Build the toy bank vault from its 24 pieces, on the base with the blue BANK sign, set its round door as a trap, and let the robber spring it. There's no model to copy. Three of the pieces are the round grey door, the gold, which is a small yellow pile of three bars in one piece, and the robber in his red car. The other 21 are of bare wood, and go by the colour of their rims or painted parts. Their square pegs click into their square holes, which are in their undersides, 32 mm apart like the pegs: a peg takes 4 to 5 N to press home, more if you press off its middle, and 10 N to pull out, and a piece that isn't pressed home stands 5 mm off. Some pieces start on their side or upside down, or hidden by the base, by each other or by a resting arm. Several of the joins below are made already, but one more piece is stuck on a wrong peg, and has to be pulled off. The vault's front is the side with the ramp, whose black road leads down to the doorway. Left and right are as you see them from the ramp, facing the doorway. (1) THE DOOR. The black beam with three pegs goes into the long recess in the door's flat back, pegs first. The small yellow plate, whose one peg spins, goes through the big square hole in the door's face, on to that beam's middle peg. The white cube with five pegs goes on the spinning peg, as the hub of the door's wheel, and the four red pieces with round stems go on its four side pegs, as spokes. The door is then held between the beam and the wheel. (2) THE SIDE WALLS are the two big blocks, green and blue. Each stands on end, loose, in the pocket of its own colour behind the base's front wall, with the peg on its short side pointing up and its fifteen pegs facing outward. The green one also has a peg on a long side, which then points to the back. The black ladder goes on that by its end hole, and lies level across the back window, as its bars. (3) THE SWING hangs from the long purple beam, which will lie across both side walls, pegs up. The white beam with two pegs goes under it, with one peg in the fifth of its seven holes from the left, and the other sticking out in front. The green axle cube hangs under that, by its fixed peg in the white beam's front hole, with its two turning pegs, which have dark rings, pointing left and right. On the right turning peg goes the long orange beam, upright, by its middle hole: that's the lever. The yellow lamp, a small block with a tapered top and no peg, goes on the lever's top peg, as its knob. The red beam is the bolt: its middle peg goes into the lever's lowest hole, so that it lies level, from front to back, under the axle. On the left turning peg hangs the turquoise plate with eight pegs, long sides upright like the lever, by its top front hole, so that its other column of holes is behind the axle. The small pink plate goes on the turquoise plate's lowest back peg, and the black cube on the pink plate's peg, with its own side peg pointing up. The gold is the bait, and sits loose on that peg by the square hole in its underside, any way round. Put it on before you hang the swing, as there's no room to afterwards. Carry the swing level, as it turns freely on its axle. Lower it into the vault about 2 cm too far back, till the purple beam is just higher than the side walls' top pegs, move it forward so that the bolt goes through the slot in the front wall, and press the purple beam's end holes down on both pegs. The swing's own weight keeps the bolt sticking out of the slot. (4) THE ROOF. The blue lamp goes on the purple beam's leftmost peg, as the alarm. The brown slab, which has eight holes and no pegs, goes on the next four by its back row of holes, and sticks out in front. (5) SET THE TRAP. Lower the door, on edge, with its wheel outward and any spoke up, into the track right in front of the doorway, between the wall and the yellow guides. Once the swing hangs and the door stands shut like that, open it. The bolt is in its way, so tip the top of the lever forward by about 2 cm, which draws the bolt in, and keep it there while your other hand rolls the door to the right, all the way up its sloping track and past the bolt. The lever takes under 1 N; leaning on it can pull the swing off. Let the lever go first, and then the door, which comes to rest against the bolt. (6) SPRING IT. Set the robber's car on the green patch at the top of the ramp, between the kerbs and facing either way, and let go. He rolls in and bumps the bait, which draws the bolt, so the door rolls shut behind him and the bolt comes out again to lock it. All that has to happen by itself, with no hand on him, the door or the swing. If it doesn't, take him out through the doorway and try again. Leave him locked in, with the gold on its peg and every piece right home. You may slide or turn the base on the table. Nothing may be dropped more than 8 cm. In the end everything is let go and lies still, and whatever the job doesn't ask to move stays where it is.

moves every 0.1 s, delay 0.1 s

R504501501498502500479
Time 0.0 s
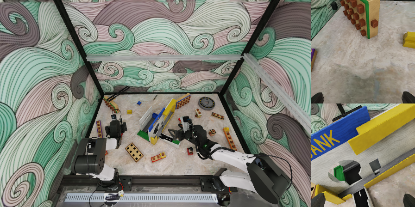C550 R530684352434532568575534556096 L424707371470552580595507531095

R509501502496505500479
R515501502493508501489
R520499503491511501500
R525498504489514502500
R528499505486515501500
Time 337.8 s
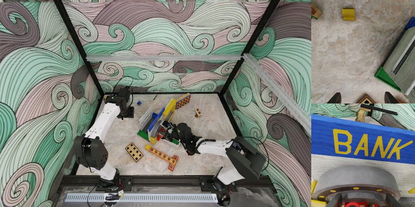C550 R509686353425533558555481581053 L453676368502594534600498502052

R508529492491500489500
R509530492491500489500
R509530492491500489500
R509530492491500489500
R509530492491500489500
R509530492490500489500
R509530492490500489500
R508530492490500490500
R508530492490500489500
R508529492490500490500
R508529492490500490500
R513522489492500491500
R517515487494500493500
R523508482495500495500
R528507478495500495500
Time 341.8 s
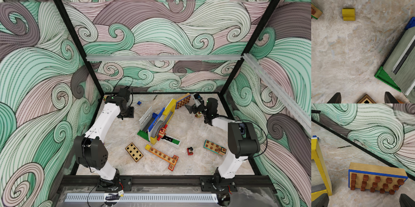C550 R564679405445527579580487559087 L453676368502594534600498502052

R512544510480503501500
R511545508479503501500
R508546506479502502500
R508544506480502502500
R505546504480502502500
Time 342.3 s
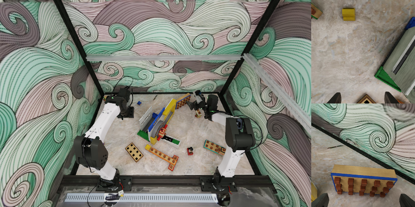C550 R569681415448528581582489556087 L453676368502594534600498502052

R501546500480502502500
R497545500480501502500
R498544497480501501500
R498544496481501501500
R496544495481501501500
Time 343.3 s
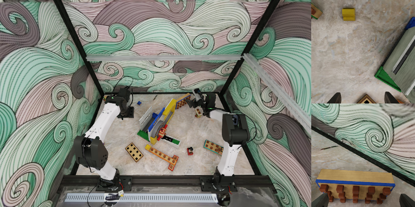C550 R569684421448529581582491556087 L453676368502594534600498502052

R498541491482501500500
R498541490482501500500
R498541490482501500500
R498541490482501500500
R498541490482501500500
R498541490482501500500
R498541490482501500500
R498539490482501500500
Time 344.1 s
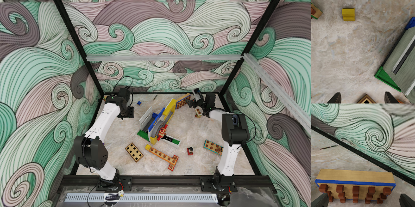C550 R569686421448530580582492556087 L453676368502594534600498502052

R498532490485501500500
R499522491488501500500
R500517492490500500500
R500516492491500500500
R500515492491500500500
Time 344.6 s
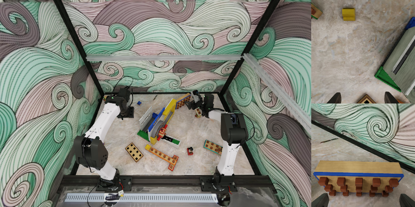C550 R568691421449535579583496556087 L453676368502594534600498502052

R500515493492500500500
R500514493492500500500
R500515493492500500500
R500515493492500500500
R500515493492500500500
R500514493492500500500
R500514493492500500500
R500514493492500500500
R500513493493500500500
R500512494493500500500
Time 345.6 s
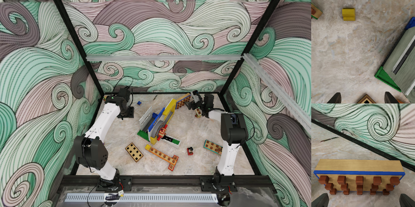C550 R568692420449536578583496556087 L453676368502594534600498502052

R500511494493500500500
R500511494493500500500
R500511494494500500500
R500510494494500500500
R500510494494500500500
R500510495494500500500
R500510495494500500500
R500510495494500500500
R500510495494500500500
R500510494494500500500
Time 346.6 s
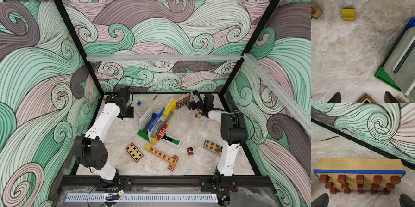C550 R568692420449537578583497556087 L453676368502594534600498502052

R500509495495500500500
R500506496496500500500
R500505497
R500504497
R500503498
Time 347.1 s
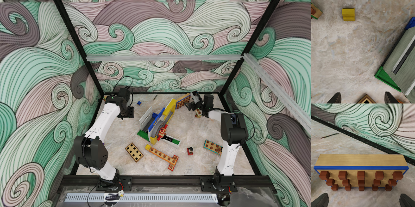C550 R568694419449540576583499556087 L453676368502594534600498502052

R500503498
R500503498
R498504501
R495506504
R493508507
R491510507
R495509504
R496507503
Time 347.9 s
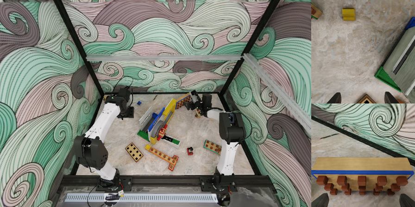C550 R566695422449540576583499556087 L453676368502594534600498502052

R497506504
R496505505
R495506505499500501500
R495507505
R495507505
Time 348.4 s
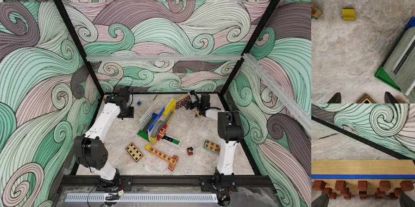C550 R564697424449541576583500556087 L453676368502594534600498502052

R497504504
R498501502
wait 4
R498501502
R497502504
R496503505
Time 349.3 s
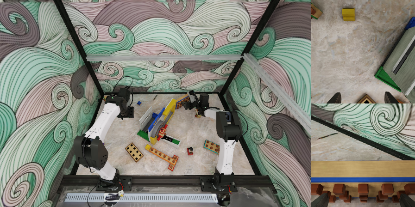C550 R563698425449541576583501556087 L453676368502594534600498502052

R496504505
R497503505
R497503506
R498502504
R499502502
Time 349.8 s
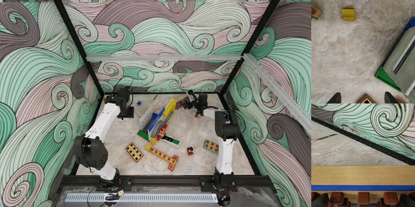C550 R562699427449540576583500556087 L453676368502594534600498502052

hold
hold
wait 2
R500501500499499500460
R500501500500499500460
R500500500500500500460
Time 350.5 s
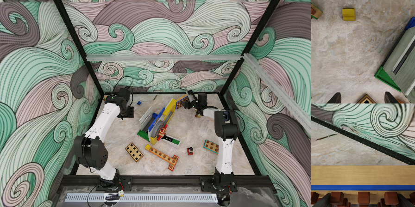C550 R561700428449541576583500556077 L453676368502594534600498502052

R500500499500500500460
R500500499500500500460
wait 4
R502494500
R506476502
R512452502
R518426500
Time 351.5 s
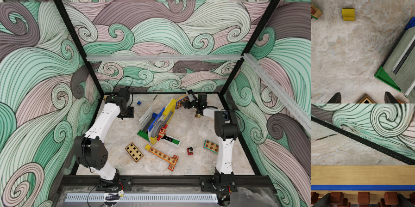C550 R561699428449542575583501556078 L453676368502594534600498502052

R521404495
R522390492506499500490
R516397490510498501490
R507424490509497501490
R501454490506496501490
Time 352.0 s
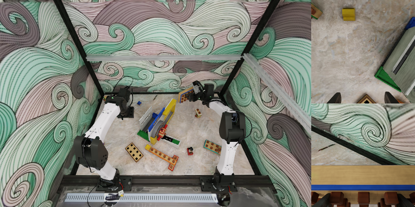C550 R569678428452545576585503552078 L453676368502594534600498502052

R499471492504496501490
R499472494506496501490
R499468497508496501490
R499466498509496501490
R499466498509496501490
